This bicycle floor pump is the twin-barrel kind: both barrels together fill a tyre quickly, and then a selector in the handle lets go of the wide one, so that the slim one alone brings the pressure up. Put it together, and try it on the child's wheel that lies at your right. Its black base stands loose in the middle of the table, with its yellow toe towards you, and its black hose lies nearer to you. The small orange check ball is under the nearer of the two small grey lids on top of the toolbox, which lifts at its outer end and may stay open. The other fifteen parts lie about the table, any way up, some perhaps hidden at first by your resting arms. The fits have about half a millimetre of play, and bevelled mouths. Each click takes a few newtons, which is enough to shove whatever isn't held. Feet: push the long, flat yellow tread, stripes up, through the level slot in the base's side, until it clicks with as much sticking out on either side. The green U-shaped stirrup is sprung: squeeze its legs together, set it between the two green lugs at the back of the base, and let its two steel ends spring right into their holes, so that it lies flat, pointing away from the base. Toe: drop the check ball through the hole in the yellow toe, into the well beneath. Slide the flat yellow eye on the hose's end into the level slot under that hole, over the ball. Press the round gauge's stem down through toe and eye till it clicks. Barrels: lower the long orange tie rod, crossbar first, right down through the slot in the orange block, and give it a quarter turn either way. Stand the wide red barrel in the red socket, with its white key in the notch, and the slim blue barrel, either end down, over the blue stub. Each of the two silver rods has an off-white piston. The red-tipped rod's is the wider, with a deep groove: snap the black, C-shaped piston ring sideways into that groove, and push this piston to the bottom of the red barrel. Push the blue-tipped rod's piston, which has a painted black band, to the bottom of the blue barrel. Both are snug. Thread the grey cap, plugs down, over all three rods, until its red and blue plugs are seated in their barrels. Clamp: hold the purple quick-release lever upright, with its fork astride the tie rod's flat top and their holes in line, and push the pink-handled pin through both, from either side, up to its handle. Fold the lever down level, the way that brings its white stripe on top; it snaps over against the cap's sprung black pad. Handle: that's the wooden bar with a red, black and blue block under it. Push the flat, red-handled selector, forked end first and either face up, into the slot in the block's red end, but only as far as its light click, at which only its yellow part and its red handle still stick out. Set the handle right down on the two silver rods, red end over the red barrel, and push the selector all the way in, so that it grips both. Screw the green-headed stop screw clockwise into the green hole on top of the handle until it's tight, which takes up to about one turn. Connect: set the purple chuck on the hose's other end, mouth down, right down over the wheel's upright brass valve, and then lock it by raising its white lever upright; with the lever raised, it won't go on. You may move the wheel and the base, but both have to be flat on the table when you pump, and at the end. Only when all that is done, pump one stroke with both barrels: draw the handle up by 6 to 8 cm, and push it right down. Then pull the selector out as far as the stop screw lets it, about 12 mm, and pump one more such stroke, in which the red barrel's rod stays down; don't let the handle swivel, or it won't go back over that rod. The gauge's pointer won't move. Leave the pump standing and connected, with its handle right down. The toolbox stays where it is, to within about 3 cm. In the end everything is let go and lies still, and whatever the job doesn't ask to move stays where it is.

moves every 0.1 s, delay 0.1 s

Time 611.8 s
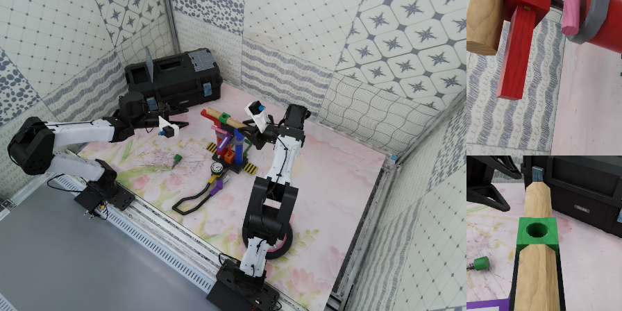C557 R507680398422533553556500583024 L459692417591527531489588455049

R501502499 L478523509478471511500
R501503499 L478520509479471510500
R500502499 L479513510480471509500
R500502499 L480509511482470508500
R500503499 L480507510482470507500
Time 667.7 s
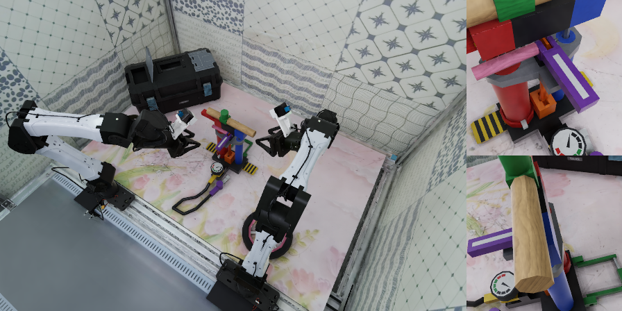C557 R525678384426546550565528571063 L469686385573557538547498412035

R499468487502508508500 L496535481500487499500
R498468488502508507500 L499538483500486500500
R499469490503508507500 L501540483500486500500
R499471490502509507500 L503539483501486500500
R499473490502509507500 L504538482501486499500
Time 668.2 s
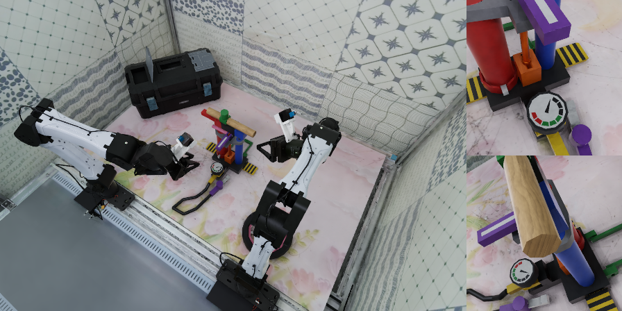C557 R526681379429549550570544556063 L469700374568558544555498417035

R499472491502509507500 L505538483501486499500
R500472493503510506500 L504538482501486499500
R501472494503510506500 L503538483501486499500
R501473494503510506500 L503537482501487499500
R502473495504510506500 L505534481501487498500
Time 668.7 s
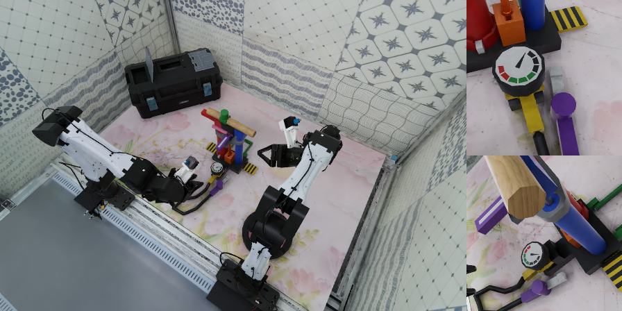C557 R527684373432554550573558536063 L470717364561560551564500423035

R501474495504510506500 L507531480501487497500
R501474495504510506500 L506532479502488498500
R502475494502511506500 L501523489503490499500
R503477493500513507500 L497513499504493500500
R503479491499515508500 L494503507505495501500
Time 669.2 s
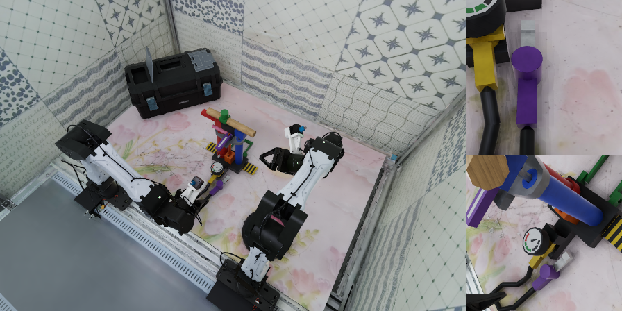C557 R529687368436558550572568514063 L474728355558560555571496430035

R502480490498516508500 L495501508505496502500
R503480491498516508500 L495501507506497503500
R504480492498516508500 L495501507506498503500
R505481493498517508500 L495502507506498503500
R504483492497517509500 L495502507506498503500
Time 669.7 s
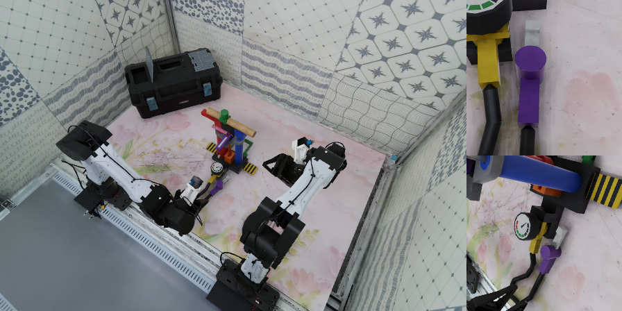C557 R531691361440563550564575483063 L474727355558559556572494431035

R503483491497517509500 L495502507506498503500
R503483492497517509500 L495503507506499504500
R503484492497518508500 L495502507507499504500
R503484492497518508500 L495502507507499504500
R503484493497518508500 L495503507506499504500
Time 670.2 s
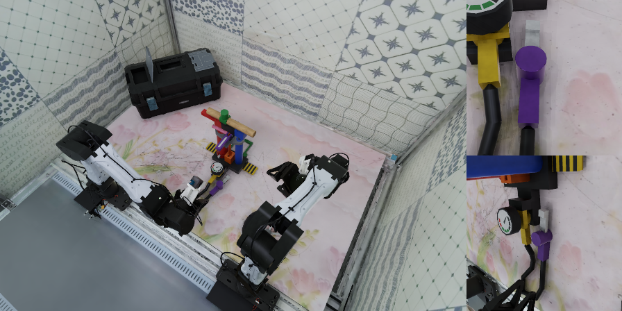C557 R533695353444568548548573452063 L474727355558559556573494432035

R504485493497518508500 L495503507506499504500
R504486494497519508500 L495503507506499504500
R504487493497519508500 L495503506506499504500
R504487494497519507500 L495502506506499503500
R505487494497519507500 L495502506506499503500
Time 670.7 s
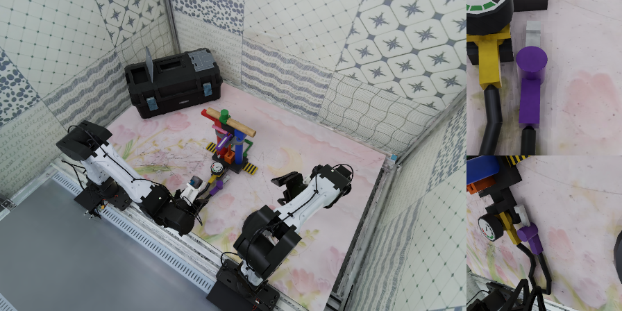C557 R535699346447572545526564428063 L473727355558559556573494432035

R505488494497519507500 L495503506506499503500
R505489494497520507500 L495503506505499503500
R505490494497520507500 L495504505505499504500
R505490495497520506500 L495504505505499504500
R506490495497520506500 L495504505505499504500
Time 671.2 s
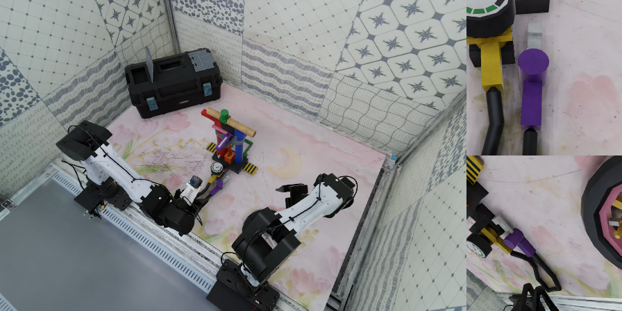C557 R537704339449576541500548412063 L473727355558559557573495432035

R506491495497521506500 L496503505505499503500
R507492495497521506500 L496503504505499503500
R507492496497521506500 L496503505505499503500
R507492496497521505500 L496503504505499503500
R507493496496521505500 L496503504505499503500
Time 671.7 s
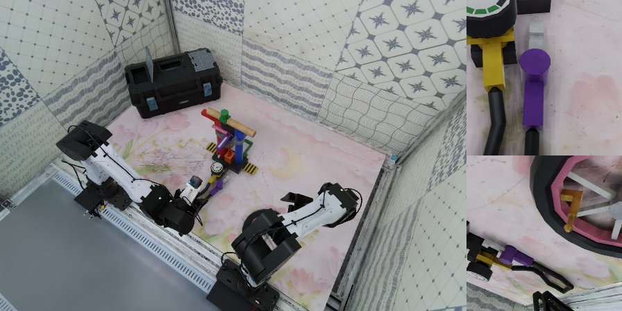C557 R538708332451578538473528408063 L473727356557559557573495432035

R507494496496521505500 L496503504505499503500
R508494496496521505500 L496504504504499503500
R508495497497521504500 L496504504504499503500
R507494498498519503500 L497504503504499503500
R507494501499516502500 L497503503504500503500
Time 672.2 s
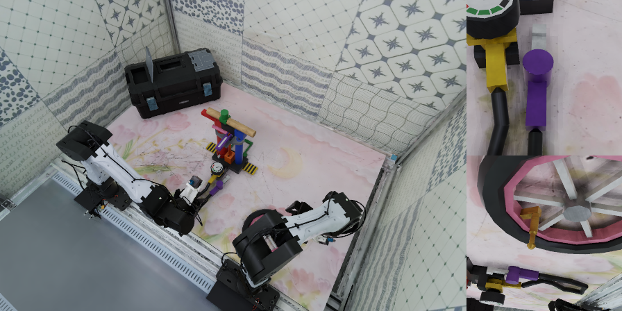C557 R540711325452581535450507414063 L473727356557558558573496432035

R507490506503512500500 L498503503503500503500
R506490507504510499500 L498503502503500502500
R506491507505510500500 L498503502503500502500
R506492505504511500500 L498503502503500502500
R507493505504512501500 L498502502503500502500
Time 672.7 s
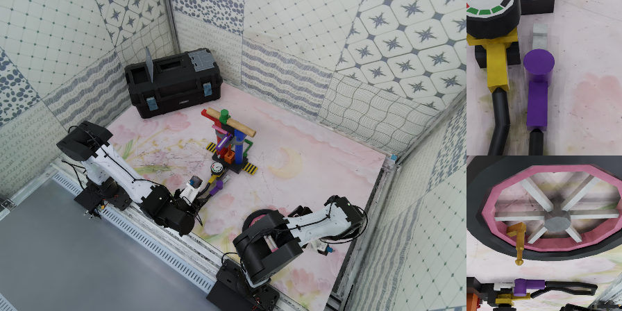C557 R541713322453582533440498420063 L473727356557558558573496432035

R506492506504511500500 L498502502503500502500
R506491509506508499500 L498503503503500502500
R505490511508505498500 L498502502503500502500
R505489513509504498500 L498503502503500502500
R505489513509503497500 L498503502503500502500
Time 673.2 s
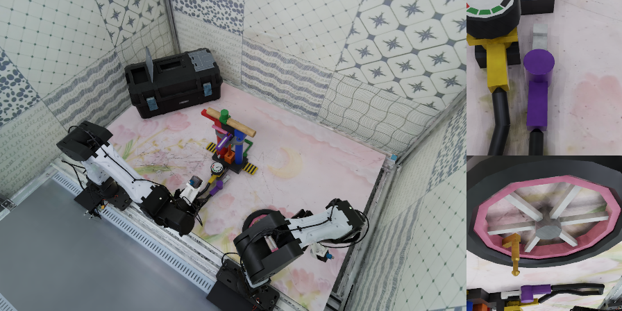C557 R541714321453583532435493424063 L473727356557558558573496432035

R505489513510503497500 L498502502503500502500
R505489513510503497500 L498502502503500502500
R505488513510503497500 L498503502503500502500
R505489513510503497500 L498502503503500502500
R505489513510503497500 L498503502503500502500
R505488513510503497500 L498503502503500502500
R505488513510503497500 L498502502503500502500
R505488513510503497500 L498502502503500502500
R505488513510503497500 L498502502503500502500
R505489513510503497500 L498502502503500502500
R504489513510503497500 L498503502503500502500
R504489513509502497500 L498503502503500502500
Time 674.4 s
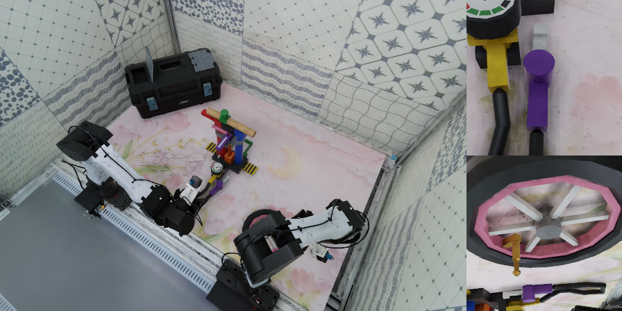C557 R541714321453582532435492425063 L473727356557558559573497432035

R504490512509502497500 L498502502
R504490512509502497500 L498501501
R504490511509501496500 L498501501
R504490511508501496500 L499501501
R504490511508501496500
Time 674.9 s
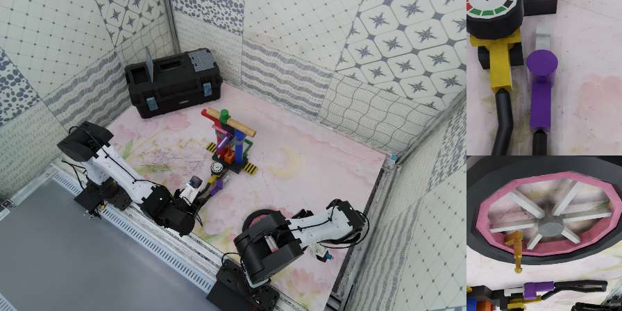C557 R541713321453582533434493425063 L473727357556558559574498432035

R505490511508502496500
R505490511508501496500
R504490511508501496500 L499501501
R504490511508501496500
R504490511508501496500
R505490511508501496500
R505490511508501496500
R505492510507501497500
R505493509507501497500
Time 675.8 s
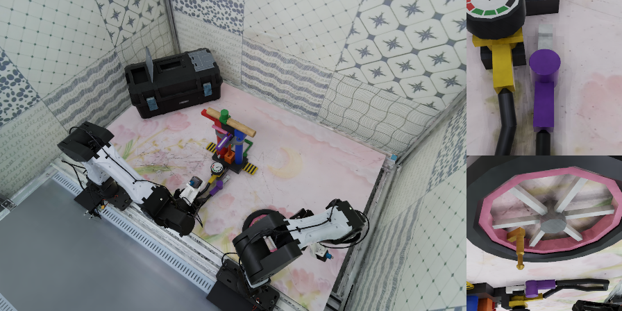C557 R541713321454582535434494425063 L472728357556558560573500432035

R505493509506501497500
R505493509506501497500 L507507508500500500494
R505493508506501497500 L514514516499499500494
R505493508506501497500 L520519521
R505493508506501497500 L519520522
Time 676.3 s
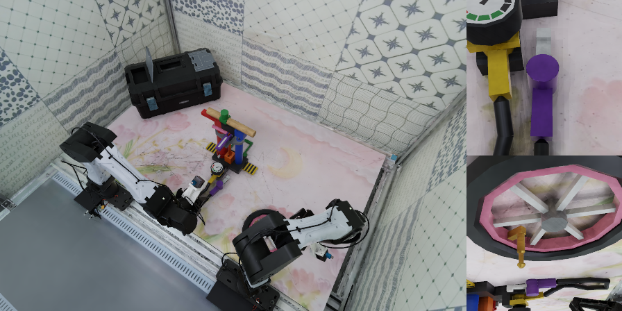C557 R541713322454581535434494425063 L476730361554557562575501433030

R505493508506501497500 L515517513497502499500
R505493508506501497500 L513515506497504499500
R505494508506501497500 L512513504496504498500
R505494507505501497500 L510513504496503499500
R505496505504500497500 L508512505496502499500
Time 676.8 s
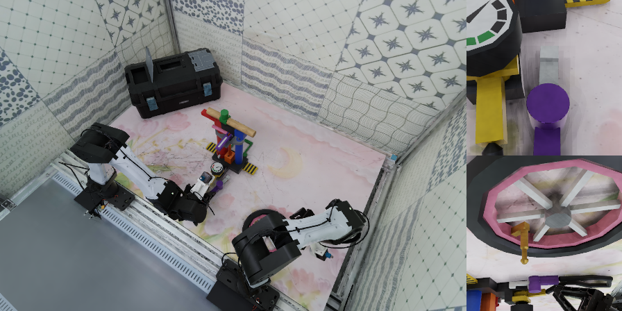C557 R541712323454581537433496426063 L480734366555556562574502433030

R504497504503500497500 L508511503496502499500
R504497504503500497500 L507511503496502499500
R504497504503500497500 L505510502496502499500
R504497504502500498500 L505510502496502499500
R504498503 L505510503496502500500
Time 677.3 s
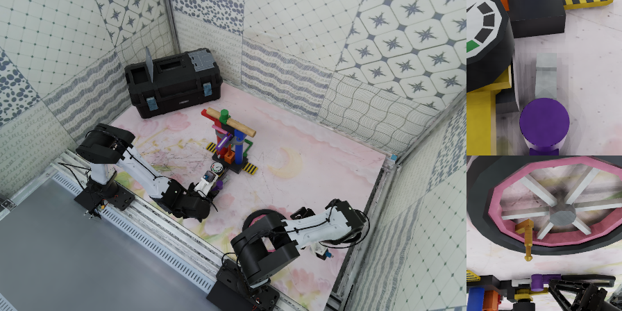C557 R541712323455581538433498426063 L483736368555556562574501433030

R504498503 L504510502496502500500
R503498503 L502509501496501500500
R503498503 L501507499496501499500
R503498503 L501506499496501499500
R503498503 L501505498496501499500
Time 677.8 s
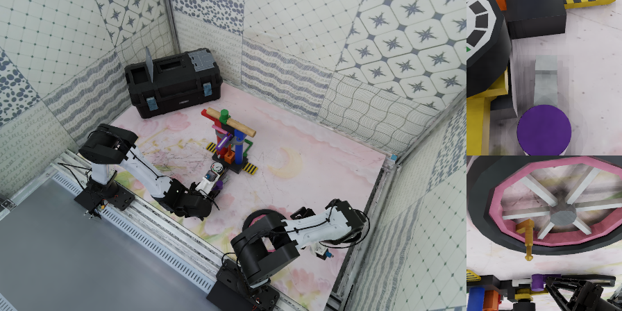C557 R541711323455581538433498426063 L484737369555556562574502433030

R503498503 L501505498496501499500
R503498503 L500505499496501499500
R503499502 L500505499496501499500
R502499502 L500505499496501499500
L500505499496501499500
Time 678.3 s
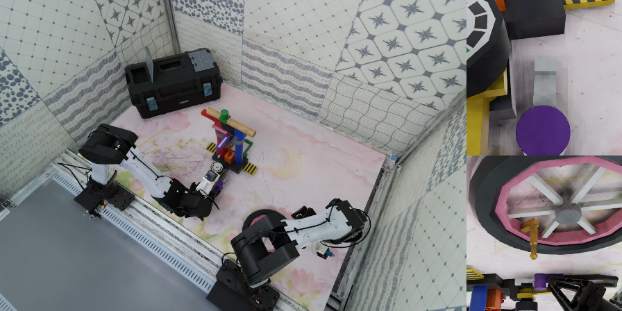C557 R542711324456581539433499426063 L484737369555556562574501433030

L500506499496501500500
L500505499497501500500
L500503499
L500502499
L500502499
